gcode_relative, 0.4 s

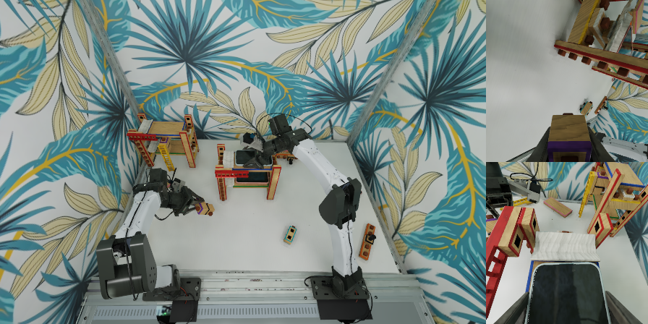R 429 38 246, 7 82 -57, 99 0 12, 74. L 278 225 143, 27 -68 -68, 39 -57 72, 31. Camera -114 65 896, 62 -2 -78, -1 -100 2

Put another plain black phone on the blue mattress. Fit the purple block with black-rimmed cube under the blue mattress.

T1 G91 G1 X-0.1 Y-0.5 Z-0.4 A0.0 B0.0 C0.0 S33.0
T2 G91 G1 X0.0 Y0.0 Z0.0 A0.0 B0.0 C0.0 S0.0
